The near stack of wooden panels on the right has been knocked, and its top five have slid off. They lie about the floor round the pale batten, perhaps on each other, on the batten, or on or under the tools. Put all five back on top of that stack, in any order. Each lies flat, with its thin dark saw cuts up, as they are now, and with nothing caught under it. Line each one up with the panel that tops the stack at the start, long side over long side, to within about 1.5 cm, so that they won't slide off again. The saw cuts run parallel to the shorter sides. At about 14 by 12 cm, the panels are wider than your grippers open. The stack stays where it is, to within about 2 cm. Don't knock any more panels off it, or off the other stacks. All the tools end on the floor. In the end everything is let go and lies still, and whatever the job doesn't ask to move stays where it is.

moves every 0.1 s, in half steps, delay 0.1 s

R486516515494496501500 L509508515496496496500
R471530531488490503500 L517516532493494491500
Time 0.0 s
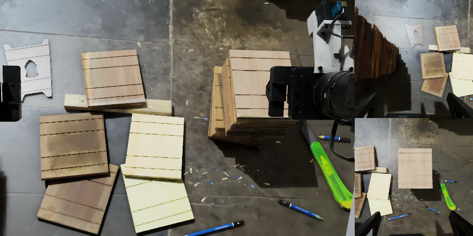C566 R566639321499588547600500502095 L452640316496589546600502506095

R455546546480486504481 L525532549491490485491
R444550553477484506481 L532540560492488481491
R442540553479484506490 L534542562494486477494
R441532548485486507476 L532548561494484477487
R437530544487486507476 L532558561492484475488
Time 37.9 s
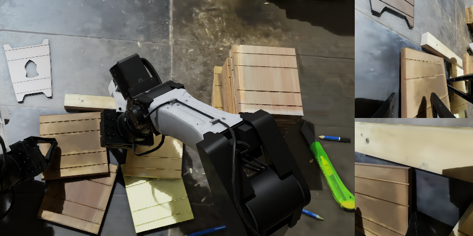C566 R495716327459591502591541510000 L466712322545563563575434512049

R505514492 L516500502
R505514492 L510500503
R503514492 L510500503
R501512492 L510500505
R501512492498500498500 L512500503
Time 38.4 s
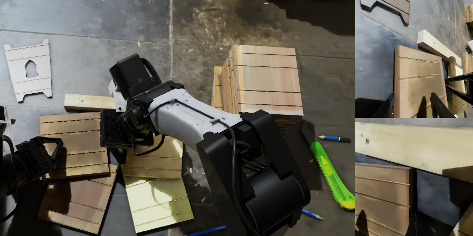C566 R495716327459591502591541510000 L468712323545563564575435512049

R501512492 L512500501
R501512492 L512498499
R501512492 L512498499
R501512492 L512500497498506496500
R501512492 L512498497498506496500
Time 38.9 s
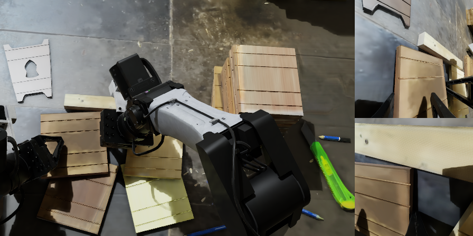C566 R495716327459591502591541509000 L468712323543563565575435513049

R501512492 L512498497498506496500
R501512492 L512498497498506496500
R501512492 L512498497498506496500
R501512492 L512500497498506496500
R501512492 L512498497498506496500
R499508494500498500500 L512490499503508490500
R496504498 L512482503506510484500
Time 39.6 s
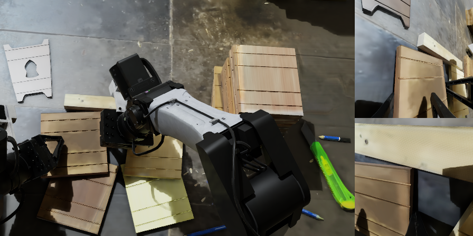C566 R495716327459591502591541509000 L468712324543563565575435513049

R498506498 L510474503506510479500
R502508498 L508466503509508473500
R504508496 L508458503509504471500
R506510499500498498500 L508454503509502469500
R508510499 L508452503509500471500
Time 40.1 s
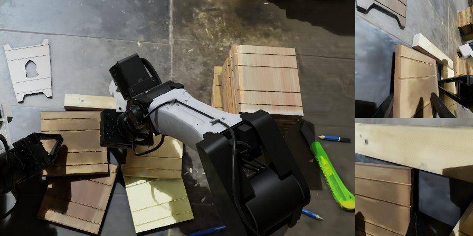C566 R495716327459591502591541509000 L469709324553556564565425512049

R508510499 L506448505509498471500
R508510497 L505442509511496473500
R508510497 L505438511513494475500
R508508497 L505442511512494477500
R508508497 L505450509512492479500
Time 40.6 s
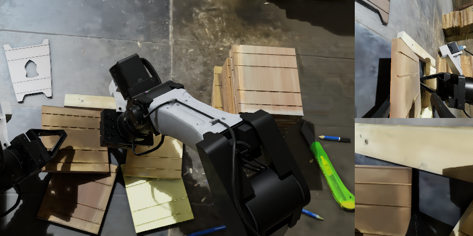C566 R495716327459591502591541509000 L473702324562546564552415510049

R508508499 L505460507510494485500
R508508497 L510466505509496491500
R511514495498498496500 L509478507508496503487
R513520491497498494500 L505490509509496515487
R513520491496498496500 L491502509506492519480
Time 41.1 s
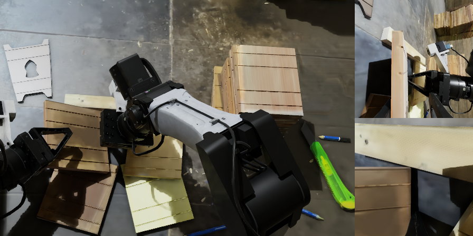C566 R495716327459591502591541509000 L477699323566542563547412510041

R513520491496498496500 L480506514506490521487
R513520491496498496500 L476504516508490517493
R513520491496498496500 L474500518511492513475
R513520491496498496500 L472498517511492511475
R513520489496498496500 L472500515511494509490
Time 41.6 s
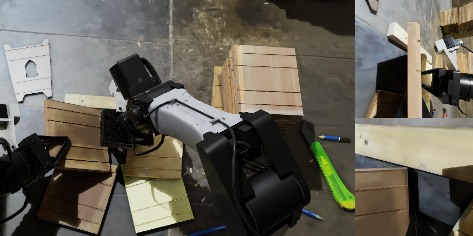C566 R495716327459591502591541509000 L476703322562548562553416512011

R513520489496498496500 L477496514511496507490
R513520489496498496500 L479496514512494505490
R513520489496498496500 L480494514511494507490
R513520489496498496500 L480494514511494507490
R513520489496498496500 L479494512509492507490
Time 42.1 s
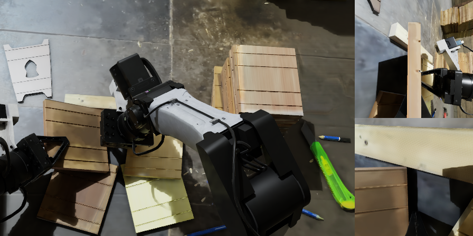C566 R495716327459591502591541509000 L476703322563547561552415511011

R513520489496498496500 L479494512509492507490
R513520489496498496500 L483496512507492507490
R513520489496498496500 L487496509507494507490
R513520489496498496500 L487496509506494505490
R513520489496498496500 L489496509506494505490
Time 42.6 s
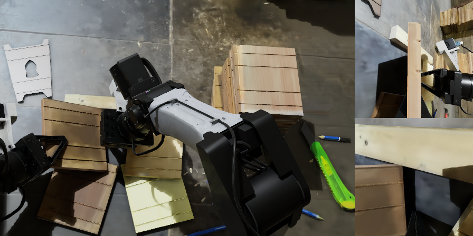C566 R495716327459591502591541509000 L475703322563546562553416509011

R511520489496498496500 L489496509504494504490
R513520489496498496500 L489498509504494504490
R513520489496498496500 L491498509504494502490
R513520489496498496500 L491498509502494502490
R513520489496498496500 L491498509502494502490
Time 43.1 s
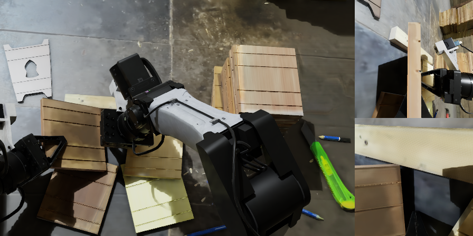C566 R495716327459591502591541509000 L475702322562546563554416508011

R513520489496498496500 L491498509
R513520489496498496500 L491498509
R513520489496498496500 L493498509
R513520489496498496500 L493498509
R513520489496498496500 L493498507
R513520489496498496500 L493498507
R513520489496498496500 L493498507
R513500493498498498500 L489486507
R514482497500498500500 L487474507502496498490
R518454498 L479448506503496492490
R524426498 L481422504504500484490
R534396501500500498500 L502398520512506483490
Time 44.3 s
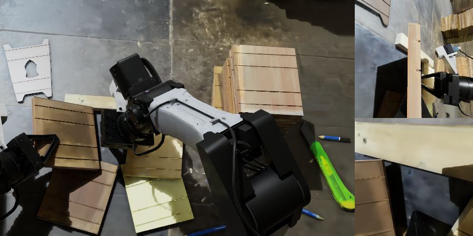C566 R496716326460592500591540509000 L470700322557547567554417512011

R541370512506504499500 L529384531516514483490
R559358514508508497500 L567394529510526481490
R576360504509512495500 L588408523504530480490
R595368493507514491500 L600408526502530480490
R604372486509516491500 L603406530502528480490
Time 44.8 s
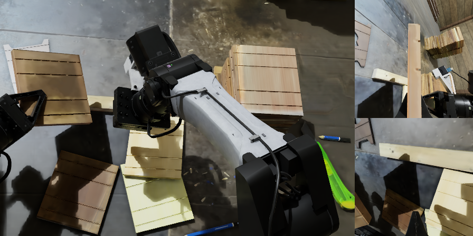C566 R505693330462592507592538504000 L469674337553531579553415499011

R609376479511516489500 L611410531500528480490
R611380473515516489500 L618416530498526480490
R616388465517516488500 L628426525494526479490
R620394462519516488500 L636434524492526481490
R611412459517514488500 L633452513488526483490
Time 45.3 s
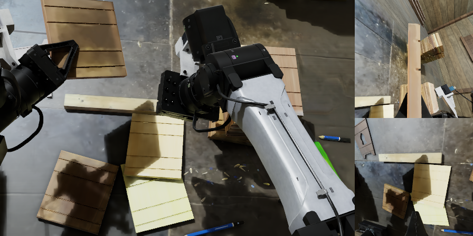C566 R525672328469593520594533495000 L485654349556520580547412489011

R601426458515512487500 L628468505485526484490
R589438457516510485500 L621482498483526484490
R589448455516512485500 L625492492483526486490
R589452453516512483500 L630496487483528486490
R591458451516514483500 L634498483483528486490
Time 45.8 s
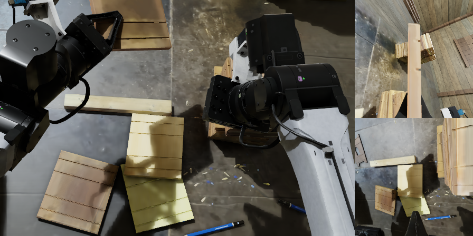C566 R542662322478592532595527487000 L502646355557517580542410490011

R590476445512514481500 L637504478481530488490
R590492443508516479500 L637508474481530488490
R590502441504516478500 L638514468481530488490
R588514444502516478500 L637522461479532488490
R584524448498516480500 L637528457479532490490
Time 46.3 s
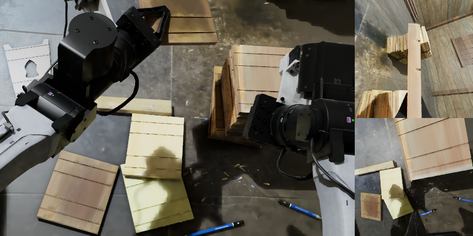C566 R560660314493592539595517476000 L520644356560517578537407492011

R579532450496514480500 L637530453479532490490
R570538459494512481500 L636534447479534490490
R562542464494510483500 L637536441479534490490
R555542469495508485500 L633538439479534490490
R547540475495506487500 L627538436479534488490
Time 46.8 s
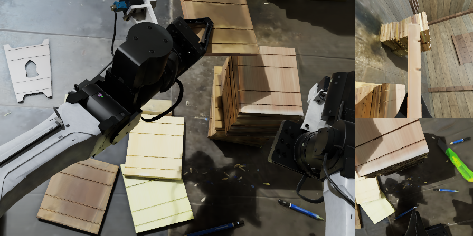C566 R571669307504595531593507465000 L537648354563519575533406496011

R538532480497504490500 L617536435481534488490
R528524485499502492500 L605532438483534488490
R523520488501502492500 L594522441485532488490
R517512492501502494500 L578512447487532489490
R511506493 L574508447489532489490
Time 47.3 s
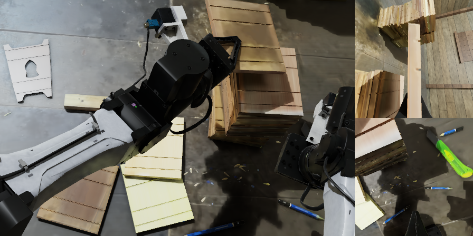C566 R577676304508596526592502462000 L548654350566522572530405501011

R509500495 L574510447489532491490
R509500493 L576514445489532491490
R507500493 L576518441489534491490
R507500491 L574520441489534493490
R505500490 L572518445489534493490
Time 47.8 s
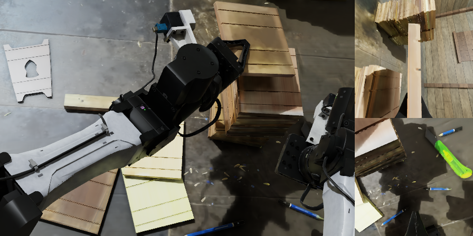C566 R577677304509596526592501462000 L552654349568521571528404502011

R505500490 L572518445489532493490
R505498492 L568516444491532493490
R502494496 L564514446491532493490
R502496498 L560512448491532493490
L555512449491532493490
